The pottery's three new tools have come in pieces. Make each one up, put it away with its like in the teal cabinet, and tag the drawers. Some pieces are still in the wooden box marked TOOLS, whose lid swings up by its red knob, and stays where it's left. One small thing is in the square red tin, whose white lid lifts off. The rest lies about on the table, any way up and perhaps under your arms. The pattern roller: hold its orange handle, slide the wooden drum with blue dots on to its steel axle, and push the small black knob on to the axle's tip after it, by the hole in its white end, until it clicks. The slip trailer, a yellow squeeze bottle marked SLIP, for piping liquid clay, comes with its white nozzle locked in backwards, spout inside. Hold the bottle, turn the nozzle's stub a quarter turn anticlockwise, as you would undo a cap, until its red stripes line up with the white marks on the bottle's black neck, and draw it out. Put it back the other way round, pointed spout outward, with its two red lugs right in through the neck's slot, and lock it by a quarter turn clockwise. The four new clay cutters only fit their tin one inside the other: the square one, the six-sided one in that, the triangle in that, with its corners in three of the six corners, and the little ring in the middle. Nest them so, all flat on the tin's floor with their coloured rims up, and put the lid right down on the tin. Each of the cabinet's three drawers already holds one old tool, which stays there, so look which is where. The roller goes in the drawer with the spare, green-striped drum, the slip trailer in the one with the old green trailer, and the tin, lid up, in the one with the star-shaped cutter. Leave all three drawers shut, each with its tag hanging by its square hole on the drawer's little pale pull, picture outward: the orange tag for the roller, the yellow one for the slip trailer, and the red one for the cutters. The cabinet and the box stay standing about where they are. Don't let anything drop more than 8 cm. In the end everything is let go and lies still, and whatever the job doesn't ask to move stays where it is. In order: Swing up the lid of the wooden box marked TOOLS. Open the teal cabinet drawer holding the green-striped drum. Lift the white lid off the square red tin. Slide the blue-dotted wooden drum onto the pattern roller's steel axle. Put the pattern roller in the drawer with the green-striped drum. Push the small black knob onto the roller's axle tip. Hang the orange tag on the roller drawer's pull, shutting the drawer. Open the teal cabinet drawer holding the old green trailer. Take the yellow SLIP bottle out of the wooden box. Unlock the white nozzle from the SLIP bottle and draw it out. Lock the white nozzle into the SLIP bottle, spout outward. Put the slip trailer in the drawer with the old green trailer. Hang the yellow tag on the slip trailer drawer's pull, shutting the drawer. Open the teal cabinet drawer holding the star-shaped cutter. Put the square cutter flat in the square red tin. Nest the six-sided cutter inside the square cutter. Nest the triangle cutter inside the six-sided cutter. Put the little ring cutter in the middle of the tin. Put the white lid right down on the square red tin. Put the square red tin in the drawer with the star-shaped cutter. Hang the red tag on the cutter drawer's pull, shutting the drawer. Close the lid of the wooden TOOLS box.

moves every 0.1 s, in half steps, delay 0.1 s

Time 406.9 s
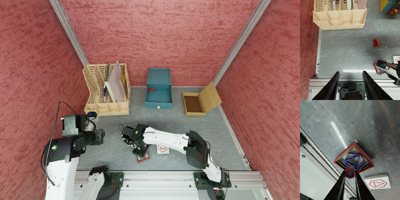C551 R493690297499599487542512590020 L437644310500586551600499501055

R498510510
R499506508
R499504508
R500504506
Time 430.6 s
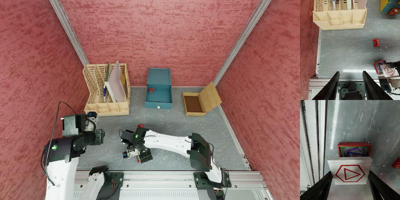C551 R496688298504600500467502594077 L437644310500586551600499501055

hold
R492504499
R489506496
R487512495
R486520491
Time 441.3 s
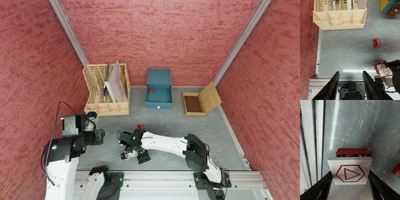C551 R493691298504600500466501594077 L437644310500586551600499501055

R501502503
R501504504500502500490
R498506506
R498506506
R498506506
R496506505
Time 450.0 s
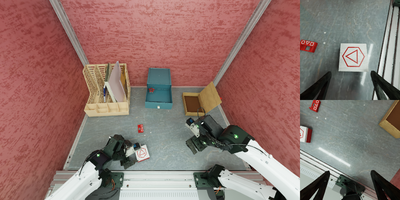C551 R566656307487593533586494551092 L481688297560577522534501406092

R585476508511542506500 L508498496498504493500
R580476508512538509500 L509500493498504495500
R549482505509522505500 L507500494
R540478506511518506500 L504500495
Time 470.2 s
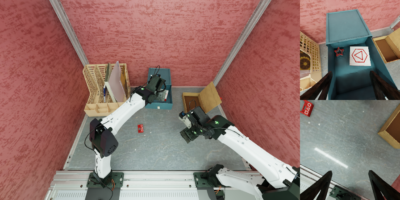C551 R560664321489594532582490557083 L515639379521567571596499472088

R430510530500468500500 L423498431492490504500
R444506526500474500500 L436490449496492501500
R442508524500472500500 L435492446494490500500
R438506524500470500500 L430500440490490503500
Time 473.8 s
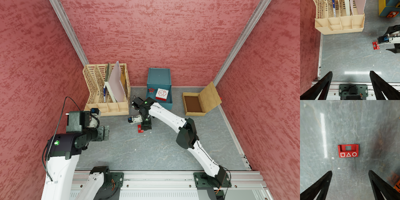C551 R495688345490599503487496599083 L438642314498585553600502500088

R503510492 L498518471494500493500
R501504496 L499518474494500493500
L504518476494502493500
L509516480495504492500
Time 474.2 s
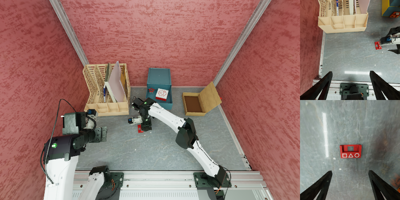C551 R495689344491600500486498599083 L436642313496585553600503503088

L513516481495506492500
L513516481495504492500
L515516482494504493500
L515516482494504493500
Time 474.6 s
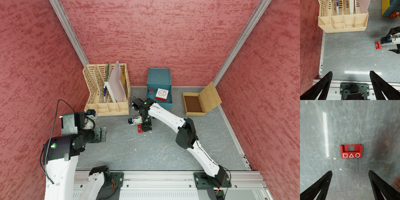C551 R495690344491600500486499599083 L435642312497585553600502502088

L512514485494504493500
R499496502 L508510490498502495500
R497496501 L506504496
R497496501
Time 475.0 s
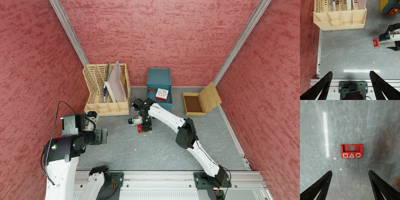C551 R496690344492600499486499599083 L437644310500586551600499500088

R499496502
R499496502
R499496502
R499496502
R499496502
R489510502
R478524503
R478524503
R474534501
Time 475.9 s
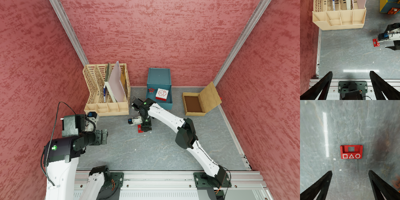C551 R495691344491600500485499599083 L437644310501586551600499500088

R478536501
R477534504
R482528504
R486526503
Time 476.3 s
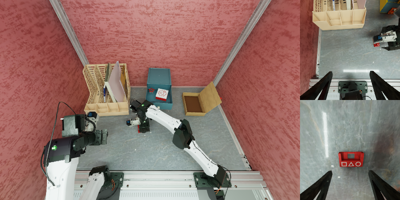C551 R491695344491600500484499599083 L437644310501586551600499500088

R489524500
R490524498
R492530497
R492536497
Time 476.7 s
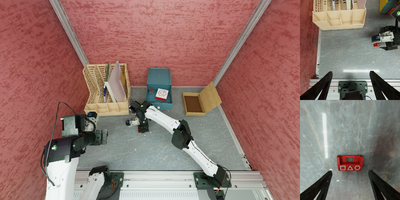C551 R490697344490600500485498599083 L437644310501586551600499500088

R494532498
R496524501
R498520499
R498520499
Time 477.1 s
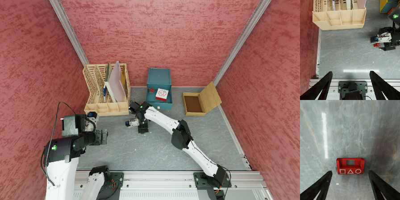C551 R489699344491600500484499599083 L437644310501586551600499500088

R498516499
R498516499
R498514499
R497508501
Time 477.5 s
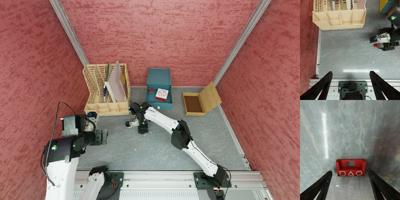C551 R489700344491600499485499599083 L437644310501586551600499500088

R500504500
hold
hold
hold
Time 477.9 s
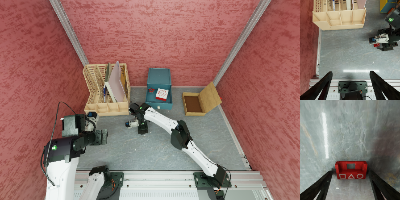C551 R489701343492600499486500599083 L437644310501586551600499500088

hold
R499498502500498500460
R499498502500498500460
R499498502500498500460
R502500501500500500460
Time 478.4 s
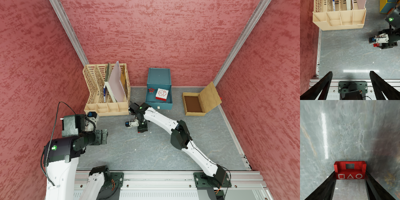C551 R489701344491600500486499599059 L437644310501586551600499500088

R503500499501500498460
R503500499501500498460
hold
hold
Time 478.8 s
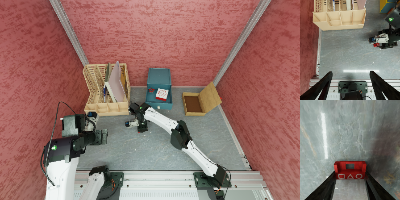C551 R489701344491600500486498599059 L437644310501586551600499500088

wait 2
R490470511510500512490
R476442525523502523490
R480418531538508531490
R479398539551512536490
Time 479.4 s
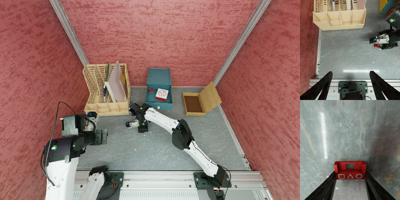C551 R490701344491600503486496599059 L437644310501586551600499500088

R480388542560516541490
R476386547564520545490
R482400544564524545490
R487412542563528544490
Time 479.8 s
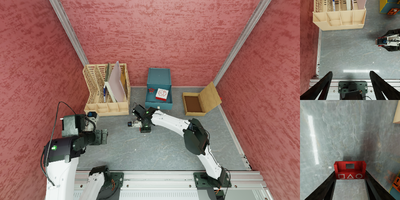C551 R493692344482595524492474596059 L437644310501586551600499500088

R492414540561530544490
R494410538560530545490
R494402538561532550490
R494398538559532554490
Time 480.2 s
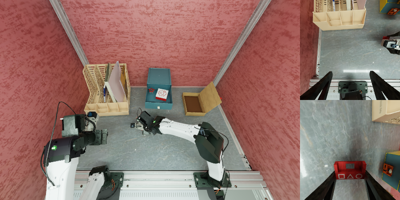C551 R497689344476585547505453588059 L437644310501586551600499500088

R495398537557534555490
R498398535554534556490
R501398532551534557490
R504396529551534559490
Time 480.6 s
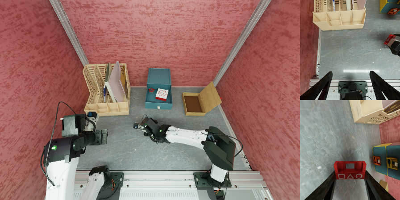C551 R500684344472569566522437575059 L437644310501586551600499500088

R507396528548534562490
R510394525547534564490
R513394524546534566490
R514394520544534567490
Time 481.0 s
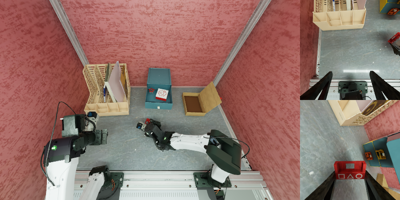C551 R504680345471552581542431559059 L437644310501586551600499500088

R517394519543534569490
R520394516541534568490
R522396515540534570490
R526402512538534571490
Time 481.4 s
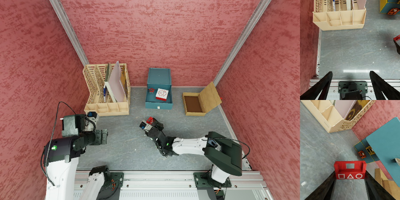C551 R507675346473533591561433542059 L437644310501586551600499500088

R528412510534534570490
R531426507530534569490
R534438506529532566490
R537442503527532567490
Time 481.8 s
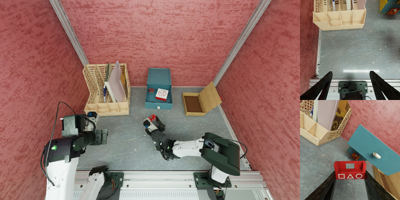C551 R510668346481514597580446524059 L437644310501586551600499500088

R538442501525530567490
R539442499524530568490
R536446500522528568490
R536454500521526565490
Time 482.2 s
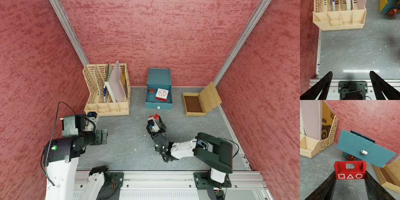C551 R513665346491502600593464509059 L437644310501586551600499500088

R531458507518524562490
R527458514517522559490
R520460522514516550490
R518464526513512541490
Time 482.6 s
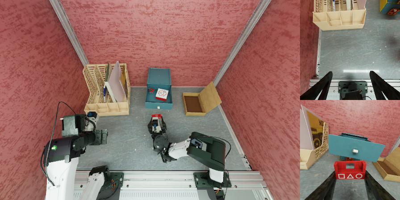C551 R516663347502496600598482498059 L437644310501586551600499500088

R516472525510508531490
R516476527508508524490
R512478526509506522490
R508478524508504520490
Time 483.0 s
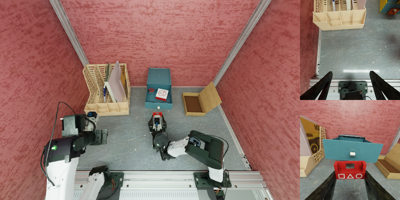C551 R517662350506494600599490494059 L437644310501586551600499500088

R508480524508504520490
R508478518508502518490
R504478512506502517490
R503478510507500515490
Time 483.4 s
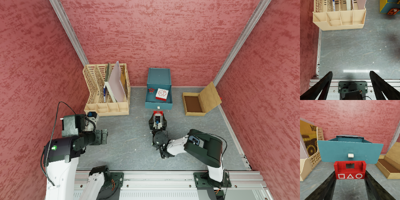C551 R518662352508494599599492492059 L437644310501586551600499500088

R502478507507500515490
R502478507507500515490
R502478507507500515490
R502480507506500513490
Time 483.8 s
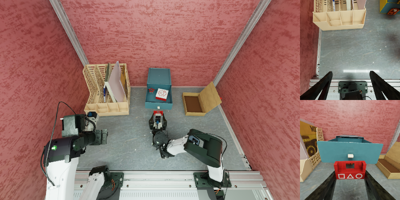C551 R518662352508493599599494491059 L437644310501586551600499500088

R502486505505500508490
R499492502502498505490
R498496499
hold
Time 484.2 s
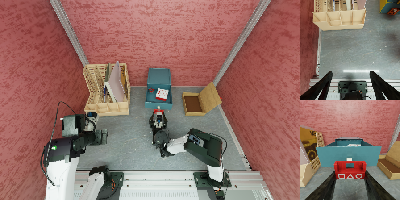C551 R518660353509491599600499491059 L437644310501586551600499500088

hold
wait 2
R500500506
R500502513
R500502511
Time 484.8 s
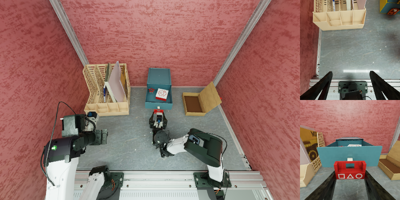C551 R518660353508491599600500492059 L437644310501586551600499500088

R499504515499498497490
R499506515
R498506512
R497506508
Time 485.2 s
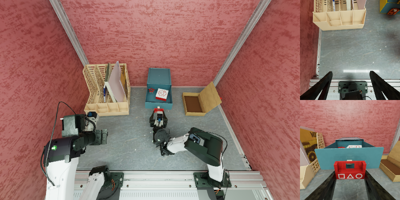C551 R519659355508491599600501492059 L437644310501586551600499500088

R497506503
R497508503
R497506503
R497506501
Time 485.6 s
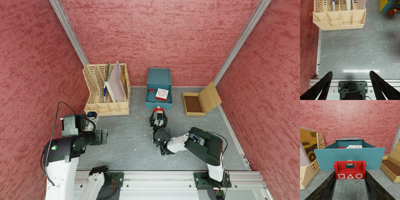C551 R519659356507491599600501493059 L437644310501586551600499500088

R499506502
R499506502
R499506502
R500504500
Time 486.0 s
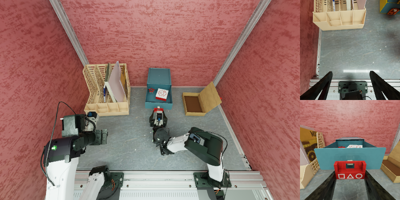C551 R518660356507491599600499493059 L437644310501586551600499500088

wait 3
R501500503
R501500504
R502500507
R499500508
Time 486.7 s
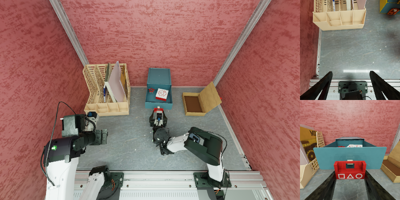C551 R518660356507492599600499493059 L437644310501586551600499500088

R499500508
R498500510
R500500513
R499500515
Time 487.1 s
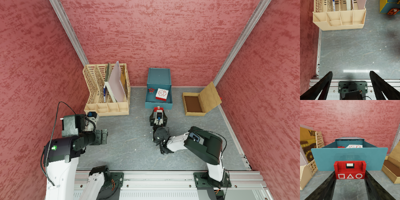C551 R519660358508492599600499492059 L437644310501586551600499500088

R498500510
R499502504
hold
hold
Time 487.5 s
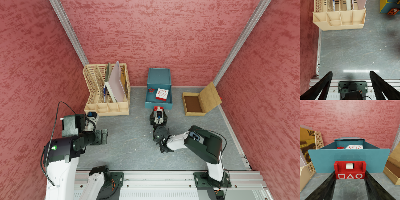C551 R519660359508492599600499492059 L437644310501586551600499500088

hold
R497504509
R495506519500496500490
R493506530498496499490
R493506536499496497490
R493504555499494497490
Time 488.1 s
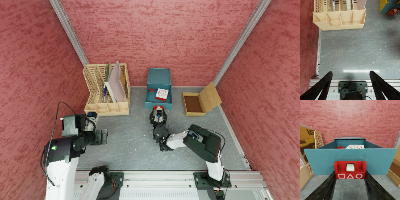C551 R519661362507492599600499493059 L437644310501586551600499500088

R492506574499494497490
R495506566497494497490
R496506569497494497490
R495506571497494497490
